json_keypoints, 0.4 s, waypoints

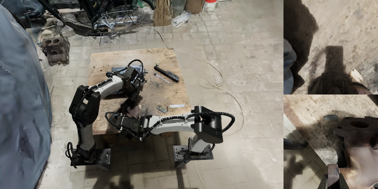R 133 79 85, 41 39 -82, 79 -61 10, 15. L 340 30 51, 12 -27 -96, -72 -69 10, 30. Camera -173 -9 931, 51 -1 -86, -4 -100 -2
{"right": {"points": [84.4, 31.6, 184.4, 119.1, 89.5, 83.7, 147.1, 68.0, 87.2]}, "left": {"points": [325.4, 62.6, 165.2, 322.2, 13.2, 53.0, 358.1, 47.4, 48.0]}}

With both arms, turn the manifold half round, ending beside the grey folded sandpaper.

{"right": {"points": [84.1, 35.3, 207.3, 129.5, 95.2, 113.2, 144.9, 82.5, 114.7]}, "left": {"points": [324.0, 61.0, 191.2, 338.9, 15.9, 80.6, 353.7, 29.4, 78.9]}}
